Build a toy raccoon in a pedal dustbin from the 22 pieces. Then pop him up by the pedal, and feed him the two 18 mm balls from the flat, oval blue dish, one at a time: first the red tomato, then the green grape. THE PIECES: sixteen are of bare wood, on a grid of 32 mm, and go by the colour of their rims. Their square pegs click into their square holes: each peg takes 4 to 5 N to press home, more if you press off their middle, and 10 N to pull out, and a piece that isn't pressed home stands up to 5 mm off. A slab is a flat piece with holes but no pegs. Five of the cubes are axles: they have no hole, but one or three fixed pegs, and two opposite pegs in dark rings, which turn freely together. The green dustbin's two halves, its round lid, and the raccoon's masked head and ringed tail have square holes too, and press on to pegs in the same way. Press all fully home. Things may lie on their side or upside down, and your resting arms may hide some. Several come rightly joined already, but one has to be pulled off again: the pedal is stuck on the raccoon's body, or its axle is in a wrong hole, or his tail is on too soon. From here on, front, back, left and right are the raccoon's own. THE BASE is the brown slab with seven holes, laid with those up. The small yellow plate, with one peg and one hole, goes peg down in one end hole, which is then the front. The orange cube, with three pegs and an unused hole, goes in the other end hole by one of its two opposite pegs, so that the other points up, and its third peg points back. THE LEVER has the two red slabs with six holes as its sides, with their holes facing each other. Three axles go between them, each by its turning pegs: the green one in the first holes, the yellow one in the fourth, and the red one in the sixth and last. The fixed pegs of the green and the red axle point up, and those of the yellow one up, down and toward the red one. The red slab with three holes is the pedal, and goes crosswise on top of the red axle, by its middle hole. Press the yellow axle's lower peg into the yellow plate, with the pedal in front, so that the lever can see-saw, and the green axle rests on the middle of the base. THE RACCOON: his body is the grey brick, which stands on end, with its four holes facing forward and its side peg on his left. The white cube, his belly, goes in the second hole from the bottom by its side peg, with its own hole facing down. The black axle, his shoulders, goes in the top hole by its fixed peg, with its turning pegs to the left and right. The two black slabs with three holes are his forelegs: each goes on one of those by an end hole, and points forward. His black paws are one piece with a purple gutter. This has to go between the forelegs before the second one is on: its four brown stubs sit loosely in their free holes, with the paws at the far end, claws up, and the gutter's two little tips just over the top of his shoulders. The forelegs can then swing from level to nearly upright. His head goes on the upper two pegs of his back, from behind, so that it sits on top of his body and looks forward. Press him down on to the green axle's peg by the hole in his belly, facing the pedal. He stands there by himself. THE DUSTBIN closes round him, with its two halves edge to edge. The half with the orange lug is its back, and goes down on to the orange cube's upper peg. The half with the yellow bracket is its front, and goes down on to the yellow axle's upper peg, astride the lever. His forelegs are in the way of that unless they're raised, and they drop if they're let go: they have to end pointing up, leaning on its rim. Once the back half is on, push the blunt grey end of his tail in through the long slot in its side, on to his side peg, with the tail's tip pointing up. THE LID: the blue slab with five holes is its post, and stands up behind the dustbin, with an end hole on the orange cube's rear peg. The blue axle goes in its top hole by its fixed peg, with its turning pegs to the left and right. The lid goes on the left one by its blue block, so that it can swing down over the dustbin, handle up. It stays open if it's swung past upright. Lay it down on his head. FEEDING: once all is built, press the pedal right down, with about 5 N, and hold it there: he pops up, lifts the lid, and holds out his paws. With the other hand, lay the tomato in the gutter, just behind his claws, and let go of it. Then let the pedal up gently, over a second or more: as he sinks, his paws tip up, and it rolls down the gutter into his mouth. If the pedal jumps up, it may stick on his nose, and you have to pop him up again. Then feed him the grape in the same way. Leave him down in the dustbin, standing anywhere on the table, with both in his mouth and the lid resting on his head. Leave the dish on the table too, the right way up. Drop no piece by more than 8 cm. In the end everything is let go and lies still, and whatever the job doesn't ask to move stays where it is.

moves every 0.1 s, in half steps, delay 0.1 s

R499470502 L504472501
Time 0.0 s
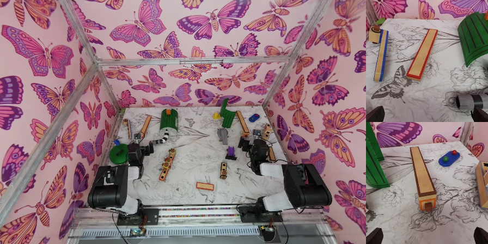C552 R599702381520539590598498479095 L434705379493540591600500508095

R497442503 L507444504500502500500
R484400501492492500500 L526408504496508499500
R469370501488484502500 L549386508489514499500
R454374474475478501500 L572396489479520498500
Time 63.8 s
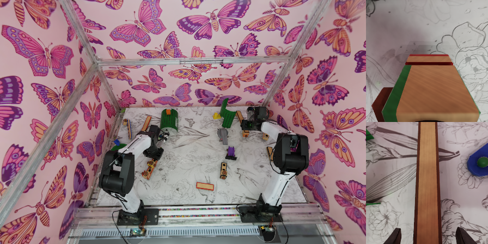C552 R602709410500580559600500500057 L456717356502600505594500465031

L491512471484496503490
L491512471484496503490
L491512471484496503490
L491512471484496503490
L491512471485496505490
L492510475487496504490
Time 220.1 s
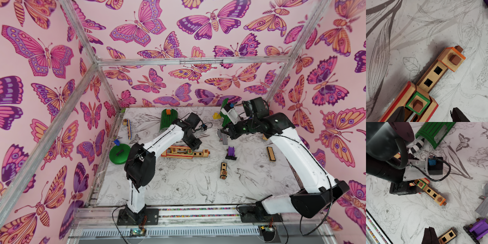C552 R544651358445575538576525560000 L516697366533593512560489421051

R586520507513534488500 L573524507507540481500
R587524505510536486500 L573524505508540479500
R584526502511534488500 L568524504508538479500
R584524502510534486500 L572524503508540479500
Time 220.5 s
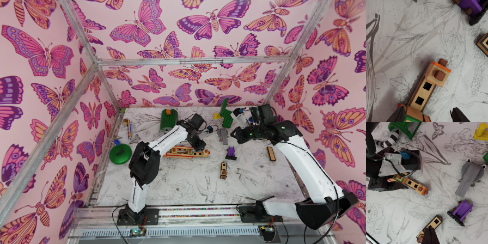C552 R557658357459579545586518547000 L524699366542591508545488411051

R585528499510534486500 L576526502509542476500
R571520499509530489500 L568524502508538479500
R570522497509530489500 L570522497509540476500
R572524495509532489500 L574522496511544474500
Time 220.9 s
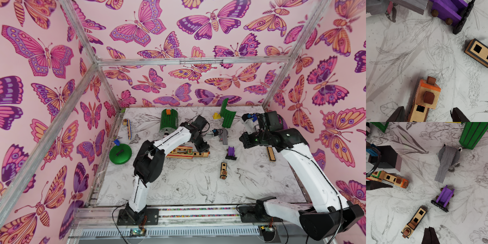C552 R568664355472582550593511534000 L532702365549587503528488405051

R574528490509532489500 L580522494513546473500
R572526489509530489500 L579524493513546473500
R560518492509526489500 L574524490513542473500
R553514494510524491500 L570524489511540474500
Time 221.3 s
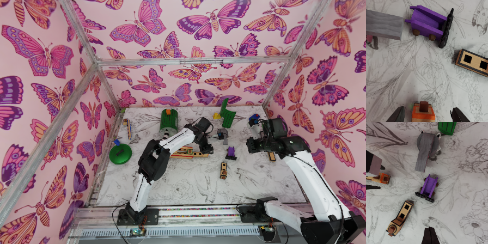C552 R577669352483584551597506522000 L540705363556583498510491401051

R544510499510520493500 L566526490509534476500
R535506500511516495500 L563528493508530479500
R526500504510512497500 L551526495507524481500
R519494507510510497500 L545524497505518484500
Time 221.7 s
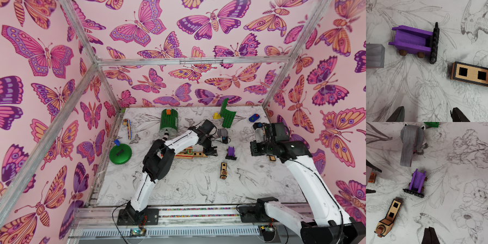C552 R583673349491585552599502514000 L547708361562578493494495400051

R513494509510508499500 L539522497502514487500
R511492509510506499500 L537524497500512487500
R509494508510506499500 L535526498501512489500
R509494508511504501500 L527522500499510490500
